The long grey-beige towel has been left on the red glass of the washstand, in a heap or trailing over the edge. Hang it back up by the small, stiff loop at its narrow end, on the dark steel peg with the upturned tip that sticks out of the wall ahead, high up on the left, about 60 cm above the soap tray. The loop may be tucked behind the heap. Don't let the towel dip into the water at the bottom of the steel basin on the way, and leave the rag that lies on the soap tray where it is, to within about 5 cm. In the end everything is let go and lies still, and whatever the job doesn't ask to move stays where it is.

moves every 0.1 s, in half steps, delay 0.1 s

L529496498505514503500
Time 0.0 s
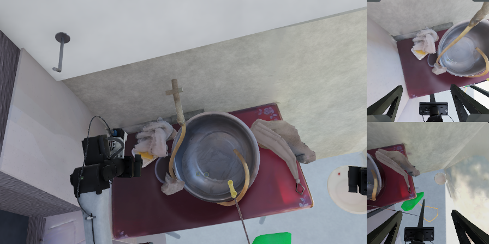C560 R589713307507587549599497490093 L413715330504588547600500490092

L561494498508528506500
L556490498510528507500
L558480494516530508494
L565478493520534509494
L556482493515530509500
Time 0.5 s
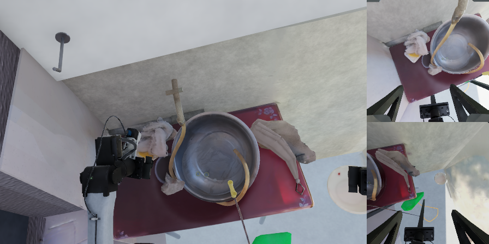C560 R589713307507587549599497490093 L425715330511587548597502474088

L556482493515532509500
L563482497517534510500
L553482496515530509500
L556482493517532510495
L562480494519534511495
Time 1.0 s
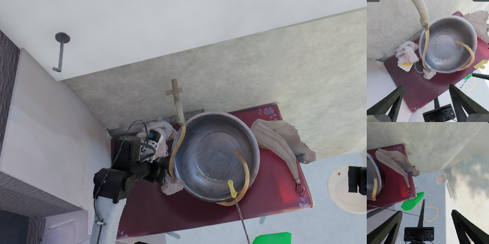C560 R589713307507587549599497490093 L438714329519584551588508454086

L552482493517530510500
L554482494517530510500
L561480498519534511500
L552484498515530509500
L555484499515532509494
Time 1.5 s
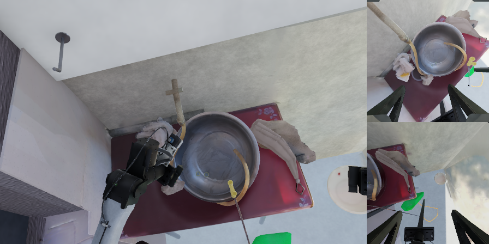C560 R589713307507587549599497490093 L453712327528580553574517435082

L567484503517536510494
L558484503516530508500
L560480504518532508500
L569476504521538508500
L557476505519532507500
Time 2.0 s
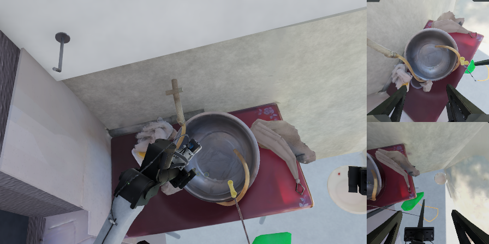C560 R589713307507587549599497490093 L464713327534579551560523423077

L562476505521534508493
L572472503523540507493
L588474501525546507493
L588480501525550507500
L589482500525550507494
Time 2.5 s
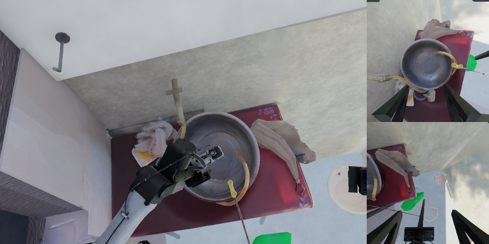C560 R589713307507587549599497490093 L478714326542577548537533413068

L589482498523552507500
L595482496523554507494
L596482494522556504500
L596484492522558504494
L597482490522558504500
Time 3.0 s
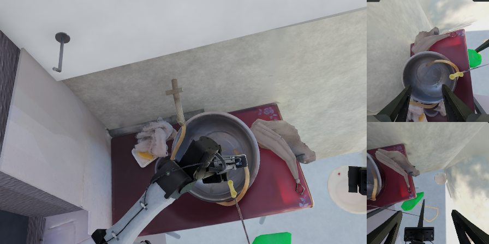C560 R589713307507587549599497490093 L497717326551576540504545411058

L598484489522558504495
L598488489523558502500
L595498491523560502494
L592506492523560502495
L589516493522560501492
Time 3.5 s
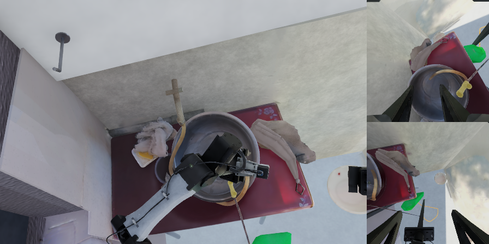C560 R589713307507587549599497490093 L512721326557576531475551418050

L587524492522558501494
L564510490516544499500
L562514489516544499495
L567514494519546498495
L560510495515542496500
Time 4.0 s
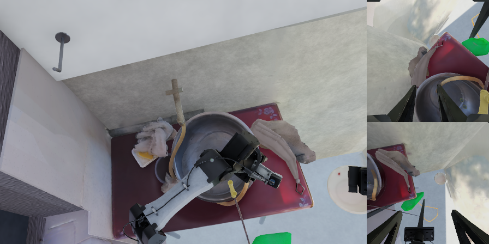C560 R589713307507587549599497490093 L524730326560578520451555432040

L561526493516544499494
L567528494516546499494
L561516493515540496500
L559528492512540497495
L560534495513540495495
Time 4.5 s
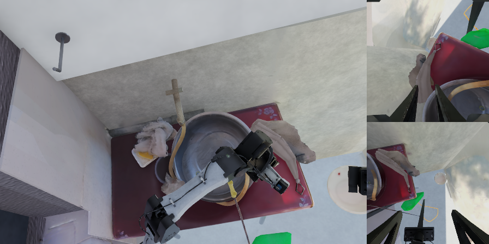C560 R589713307507587549599497490093 L533740326559580511435556448033

L559530497513538495500
L555544495512536497500
L554548497512536497500
L554548497511534494500
L552554498511532494500
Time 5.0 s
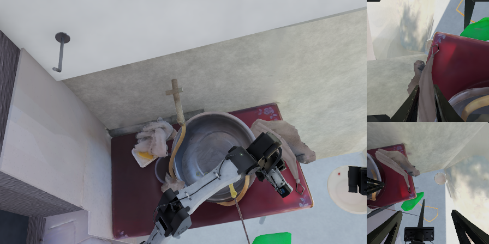C560 R589713307507587549599497490093 L540753327558581505425556464029

L550558497509532495500
L546558497509530495500
L541540497507526494500
L537530495507522494500
L537518495506522492500
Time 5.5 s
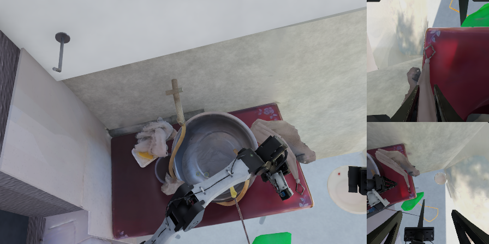C560 R589713307507587549599497490093 L545769328556583500419555477029

L537516495506520492500
L535516496504518491500
L531514495504516491500
L529508494504514491500
L529502494503514493500
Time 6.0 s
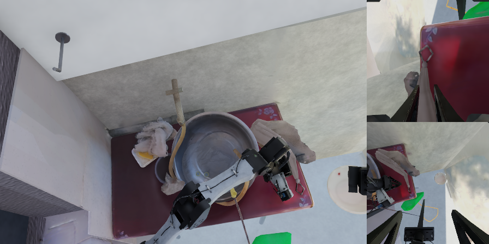C560 R589713307507587549599497490093 L548775329556583498418555484029

L528504493502512492500
L526506492501512494500
L524508491501512494500
L523502493501512494500
L521496492501510494500
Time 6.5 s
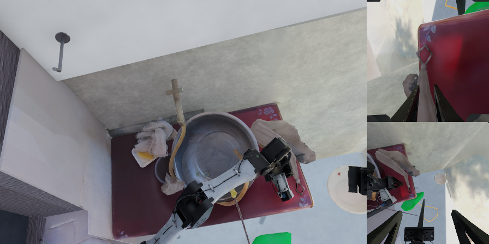C560 R589713307507587549599497490093 L549778329556583497417555487029

L521488492502508492500
L519486491500508491500
L519488491499508493500
L519488491499508493500
L517490492501506494500
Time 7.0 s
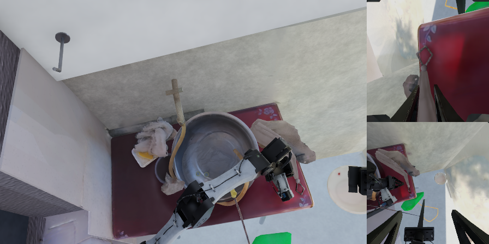C560 R589713307507587549599497490093 L551778329557582496418556488029

L508498493
L504500497
hold
hold
hold
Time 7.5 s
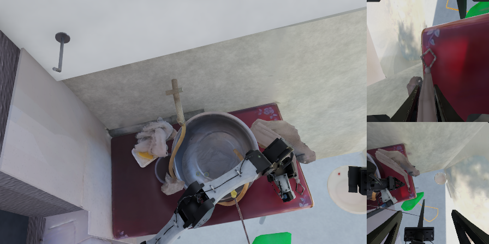C560 R589713307507587549599497490093 L552777328558581495419558490029

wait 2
L512518503499500497500
L522530506
L521532503498502499500
L520528500
L521516497497502496500
L520506496
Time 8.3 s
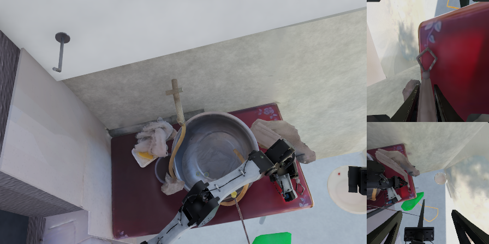C560 R589713307507587549599497490093 L555784329559581494419558491029

L516508494
L515508496
L511506494
L511506494
L513506495
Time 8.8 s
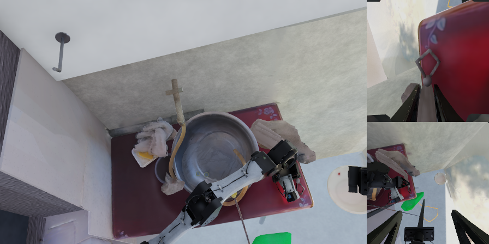C560 R589713307507587549599497490093 L558786329560580493420559491029

L513504495
L507504494
L503502495
L502498496497498501493
L500500496497498501493
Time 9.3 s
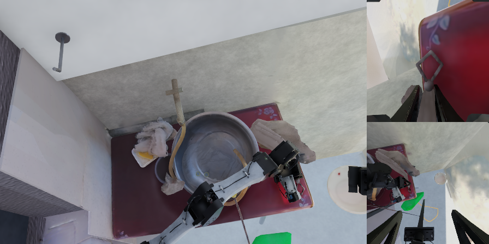C560 R589713307507587549599497490093 L560787329560579494420560492026

L501500494497498501489
L501502494497498501491
L500502496497498501488
L500502496499498502489
L500502496499498502482
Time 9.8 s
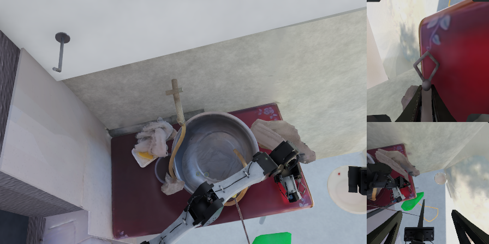C560 R589713307507587549599497490093 L560788329560579493420560492017

L500502496499498502483
L499502497499498502484
L499502497500498500484
hold
L496504498
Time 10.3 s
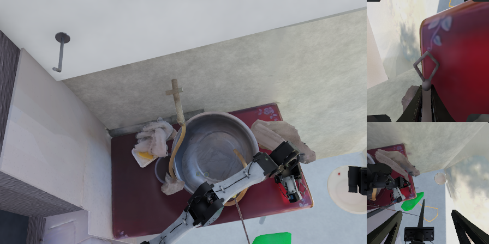C560 R589713307507587549599497490093 L560788329561579494421560491016

L493502497
L493502497
L493502497
L495502497
L496500498
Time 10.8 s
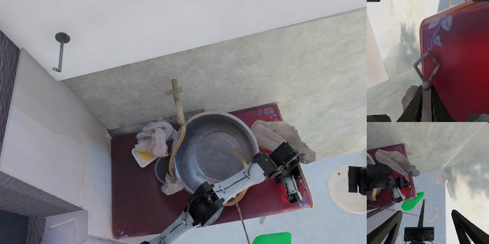C560 R589713307507587549599497490093 L560788329561579494421561492016

hold
hold
L493454497486496493490
L488410492474492485490
L488374492462490478490
L493346492455486470490
